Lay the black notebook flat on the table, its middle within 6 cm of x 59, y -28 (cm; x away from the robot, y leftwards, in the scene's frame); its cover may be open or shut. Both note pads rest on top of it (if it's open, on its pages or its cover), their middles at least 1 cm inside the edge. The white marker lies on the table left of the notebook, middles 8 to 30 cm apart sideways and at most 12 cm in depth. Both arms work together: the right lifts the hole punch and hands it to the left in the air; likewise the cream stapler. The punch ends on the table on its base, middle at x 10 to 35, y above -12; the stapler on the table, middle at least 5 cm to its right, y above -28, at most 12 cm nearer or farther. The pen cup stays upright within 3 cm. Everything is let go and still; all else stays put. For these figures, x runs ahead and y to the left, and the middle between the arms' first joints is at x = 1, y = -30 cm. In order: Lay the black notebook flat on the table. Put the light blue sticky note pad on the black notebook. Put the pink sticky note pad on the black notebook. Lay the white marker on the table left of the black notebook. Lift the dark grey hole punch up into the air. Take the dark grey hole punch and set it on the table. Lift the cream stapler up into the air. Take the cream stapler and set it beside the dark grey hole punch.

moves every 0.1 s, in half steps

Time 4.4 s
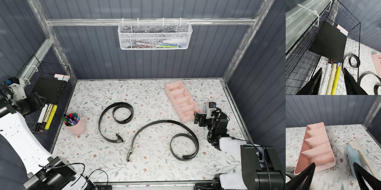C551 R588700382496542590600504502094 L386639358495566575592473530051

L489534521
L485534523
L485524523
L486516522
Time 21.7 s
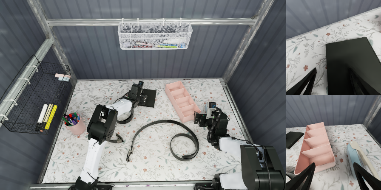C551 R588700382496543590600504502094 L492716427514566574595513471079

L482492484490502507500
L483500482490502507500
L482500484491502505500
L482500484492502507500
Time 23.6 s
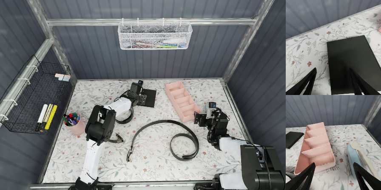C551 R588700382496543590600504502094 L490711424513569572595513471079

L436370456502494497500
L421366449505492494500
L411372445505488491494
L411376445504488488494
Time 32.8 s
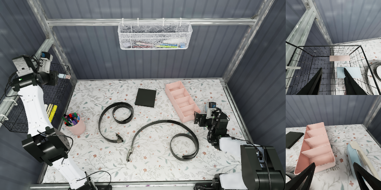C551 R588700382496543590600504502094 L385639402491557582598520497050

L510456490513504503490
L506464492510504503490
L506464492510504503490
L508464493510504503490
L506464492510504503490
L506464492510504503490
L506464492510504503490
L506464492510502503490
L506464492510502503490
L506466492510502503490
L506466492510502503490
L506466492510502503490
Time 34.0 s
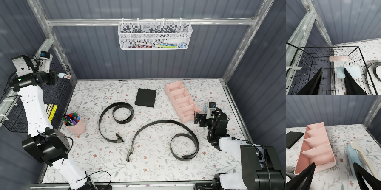C551 R588700382496543590600504502094 L386639402492556582598520497050

L506466492510502503490
L505466491510502503490
L505470491508502503490
L505476491506502502490
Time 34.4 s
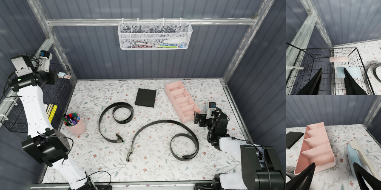C551 R588700382496543590600504502094 L386637402492555583598520496050

L502480491
L502480491
L517460488509504492490
L533440483512506484490
L569424482515508474490
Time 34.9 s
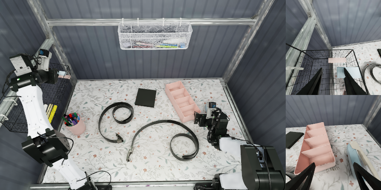C551 R588700382496543590600504502094 L388633401495552585599517495050

L599420486514508468490
L629444493508506470490
L654460503505506476490
L655484508502502484490
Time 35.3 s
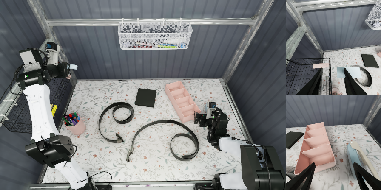C551 R588700382496543590600504502094 L409626402507548587599504490050

L636508514499494489490
L615532525498490493490
L601548532498488496490
L589564535498488499490
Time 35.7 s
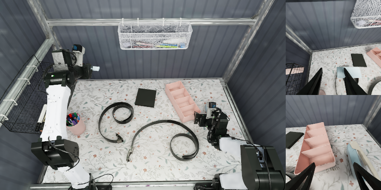C551 R588700382496543590600504502094 L433634406512553584599499486050

L582566535500490500490
L576566536503492502490
L575566540506492502490
L577572544504494501490
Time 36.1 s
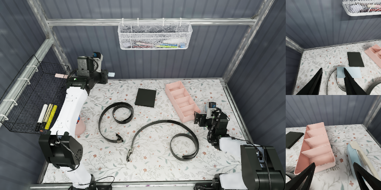C551 R588700382496543590600504502094 L449647410513556582599499485050

L579582548503496502490
L581596552499496502490
L585608550498496503490
L583608549496496502490
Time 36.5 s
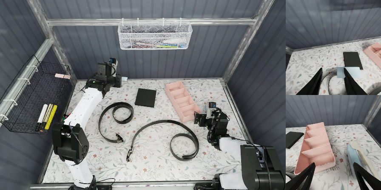C551 R588700382496543590600504502094 L464662416515558580598500482050

L583606546
L574604545499494502490
L570604541499494502490
L564602539499494502490
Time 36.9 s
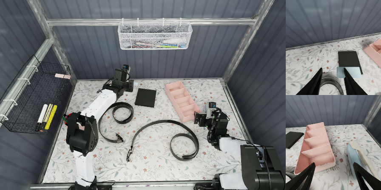C551 R588700382496543590600504502094 L478679422516561578598500481050

L562600538499494502490
L559596538499494502490
L561590539500494500490
L561582542502494501490
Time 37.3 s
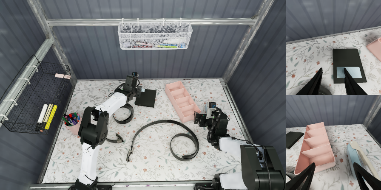C551 R588700382496543590600504502094 L488697426515565575598500480050

L560580541503492500490
L550572536504492501490
L538568529502494501490
L523552525503494502490
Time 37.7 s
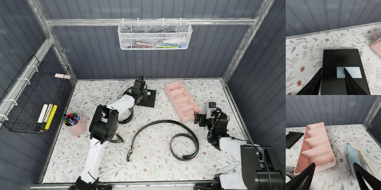C551 R588700382496543590600504502094 L497710430515566574598500481050

L513540525504494501490
L506534522504494501490
L505534519504494501490
L503526515504494501490
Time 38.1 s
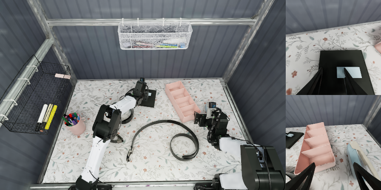C551 R588700382496543590600504502094 L498715432514566574598499481050

L501518511503496502490
L503508510
L501504508503496502490
L501506508
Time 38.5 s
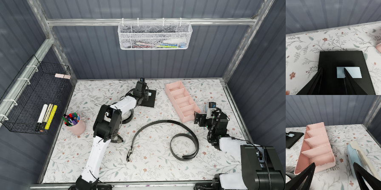C551 R588700382496543590600504502094 L498716433514565575598499482050

L501512506
L499512504
L499512504
L499514504
L499514504
L499514504
L499512504
L500514503
L500512503
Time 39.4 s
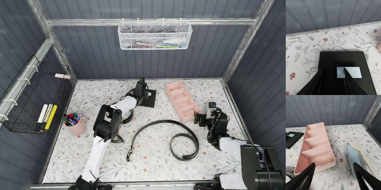C551 R588700382496543590600504502094 L498716433514565575598500482050

L502508501
L502508501
L503508502
L503508502
L503508502
L502508501
L500508503
L502506501
L500504503
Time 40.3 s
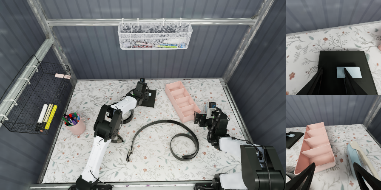C551 R588700382496543590600504502094 L498717433513565575599500483050

hold
hold
L502504501
L502504501
L502504501
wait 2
L502502501503500500516
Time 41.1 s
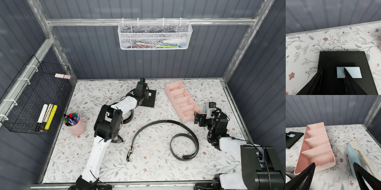C551 R588700382496543590600504502094 L498717433512565575599501483051

L502502501503500500516
L500502500500500500512
L500506497
L498506496
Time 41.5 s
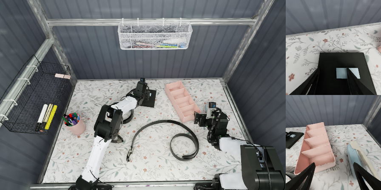C551 R588700382496543590600504502094 L499716434513564576599500483064

L498508496
L498506496
L498506496
L493484490
L488460483
L475430473
L462398464500500500500
L441364452506498499505
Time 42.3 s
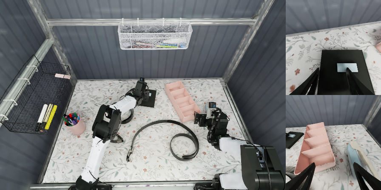C551 R588700382496543590600504502094 L497711430512565575599501483065

L426350445507498498505
L410354440507498498506
L400370440504498501500
L399384435503500502506
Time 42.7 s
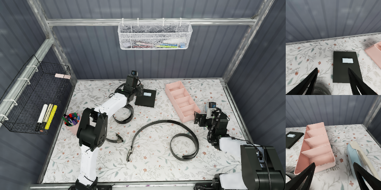C551 R588700382496543590600504502094 L485688423511560579599499487073

L405392430
L408396426500504503506
L408396426
L403400426500504503506
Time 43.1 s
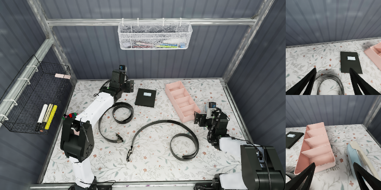C551 R588700382496543590600504502094 L471669416510556582599499489080

L403404426
L402412424498504503500
L402416427498504503500
L401414429498502503500
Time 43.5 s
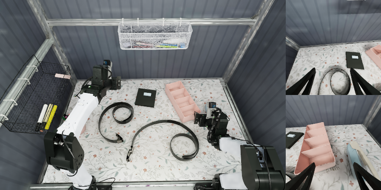C551 R588700382496543590600504502094 L454655408507555583600500492083

L401404432500502503500
L401396432504504501500
L401396432504504501500
L402402430503504502500
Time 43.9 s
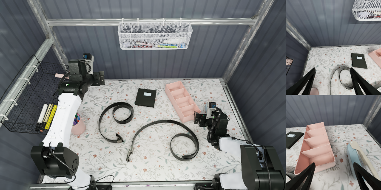C551 R588700382496543590600504502094 L436639402503552586600500496083

L405406430502506501500
L402422430499506504500
L400432430497506508500
L396460438490506513500
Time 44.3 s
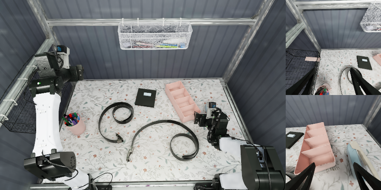C551 R588700382496543590600504502094 L416622394497547588600503502083

L395486450485508516500
L390516459480508520500
L388530462477508520500
L404538471480508520500
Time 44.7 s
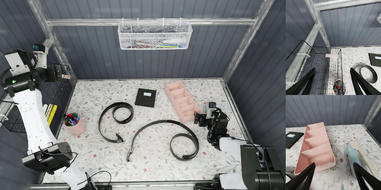C551 R588700382496543590600504502094 L394621390489551585599513505083

L421538482483508519500
L456548501485510513500
L477552520488510509500
L491556531492510504500
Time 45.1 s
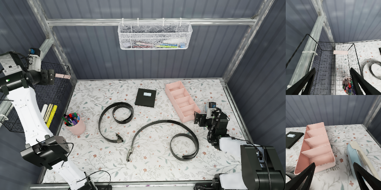C551 R588700382496543590600504502094 L384628391486557581598520503083

L494558538493506502500
L494558538493504502500
L497552540496504502500
L500534526
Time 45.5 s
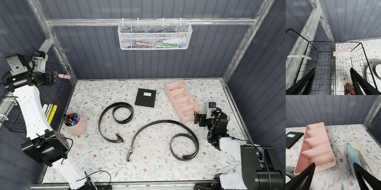C551 R588700382496543590600504502094 L383636397487559579598520502083

L500518510
L502506501
L504504498
L502504497
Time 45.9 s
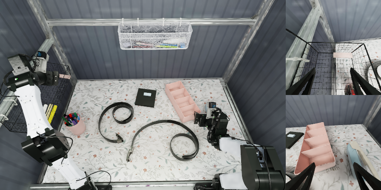C551 R588700382496543590600504502094 L383637399486559579598520502083

L502506497
L502506497
L502506497
L502504497
L502504497
L504504495
L504504495
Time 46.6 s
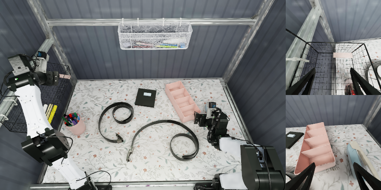C551 R588700382496543590600504502094 L383638399486559579598520502083

L504504495
L504500495
L505498494
L505498494
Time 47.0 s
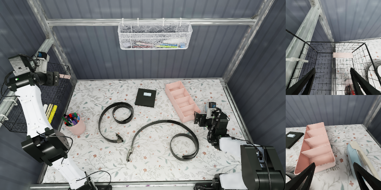C551 R588700382496543590600504502094 L382638399487559579598520501083

L505496494
L504508505
L502518517497502500500
L502528527
L500538536494502501500
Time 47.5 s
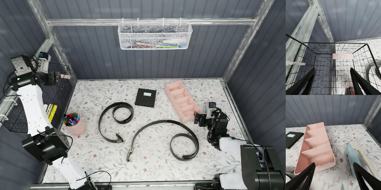C551 R588700382496543590600504502094 L383641401487560579598520501083

L500540540
L498536539494502501500
L497524533
L498514526
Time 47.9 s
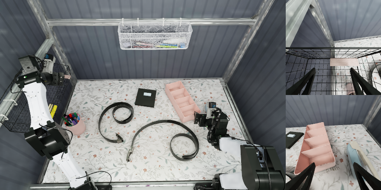C551 R588700382496543590600504502094 L382649407488563576598520499083

L499508522
L499506522502500501500
L497512523
L497516523
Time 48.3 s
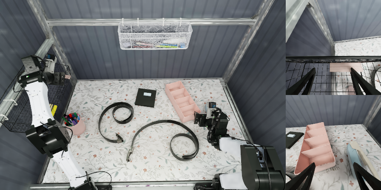C551 R588700382496543590600504502094 L382650410487563577598521499083

L499508514
L501506508
L502504504
L500506503
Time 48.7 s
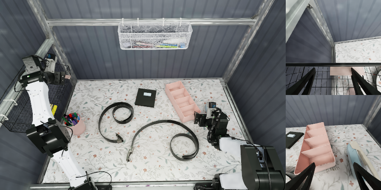C551 R588700382496543590600504502094 L381651411487562577598522499083

L500506503
L500506503
L500504503
L502506501
L502506501
L502506501
L502506501
L502506501
L502506501
L502506501497500498481
L502506501497500498481
L502506501497500498489
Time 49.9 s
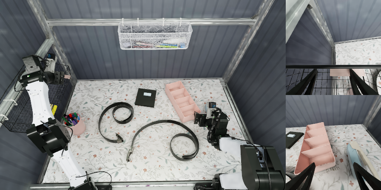C551 R588700382496543590600504502094 L381651412487562577598521499075

L503506500497500498491
L503506500497500498491
L503506500497500498491
L503506500
L503506500
L506486492498500499490
L511468483501500498490
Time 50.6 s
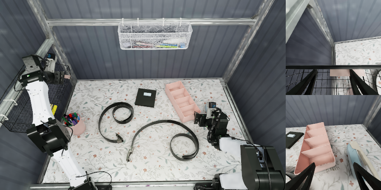C551 R588700382496543590600504502094 L381650412487562577598521499075

L510454477504500498490
L510446470507502498490
L510434467512502497490
L511422466519504495490
